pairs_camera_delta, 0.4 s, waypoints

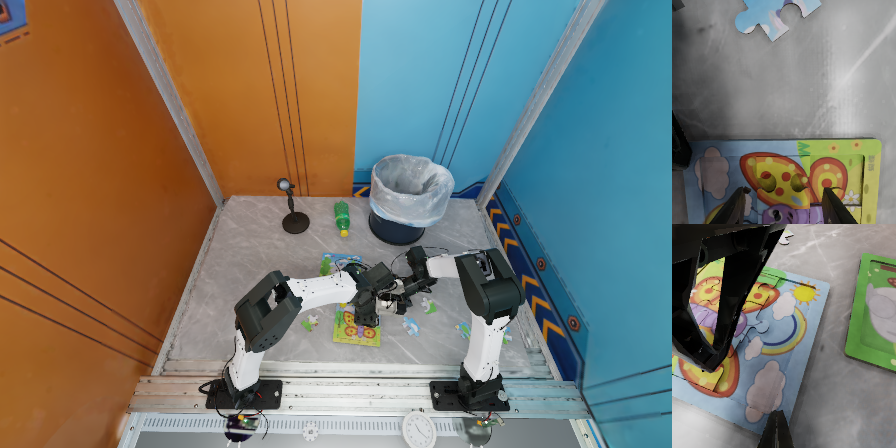R 149 257 926, -79 51 32, -23 -75 62, 0. L 114 295 866, 31 64 70, -13 76 -64, 46. Camera 897, -1 -64 -77

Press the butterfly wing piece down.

R: position x=+8 y=+11 z=+7 rotation rx=-0.5 ry=+3.0 rz=-2.5 | L: position x=-13 y=+8 z=+12 rotation rx=+1.0 ry=-5.5 rz=+3.2 grip=-11
